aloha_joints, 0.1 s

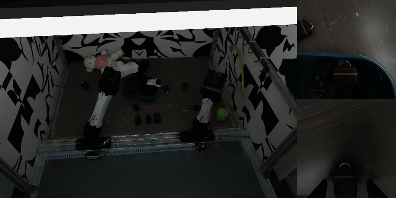R joints -32 91 48 -39 -3 -16, 243 -448 19, 15 -4 -99, -28 -96 0, 60. L joints -39 132 112 -61 26 69, 328 -55 57, -17 -43 -89, -94 34 2, 31. Camera -668 36 1138, 65 -5 -75, -8 -100 0
[-0.687, 2.309, 1.950, -1.057, 0.459, 1.210, 0.33, -0.562, 1.592, 0.844, -0.674, -0.044, -0.271, 0.65]

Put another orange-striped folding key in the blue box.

[-0.682, 2.338, 1.907, -0.995, 0.499, 1.259, 0.00, -0.562, 1.592, 0.844, -0.674, -0.046, -0.271, 0.65]
